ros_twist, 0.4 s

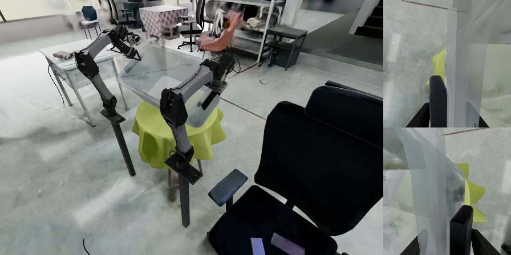R 327 -288 324, 56 45 -70, 21 -89 -40, 55. L 311 373 320, 63 -20 -75, -7 -98 21, 44. Camera -433 -795 820, 57 50 -65, 66 -75 0

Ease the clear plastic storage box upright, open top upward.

right_twist: {linear: {x: 0.055, y: 0.018, z: -0.072}, angular: {x: 0.00, y: 0.55, z: 0.00}}
right_gripper: {position: 0.020}
left_twist: {linear: {x: 0.042, y: 0.014, z: -0.076}, angular: {x: -0.05, y: 0.54, z: 0.05}}
left_gripper: {position: 0.020}
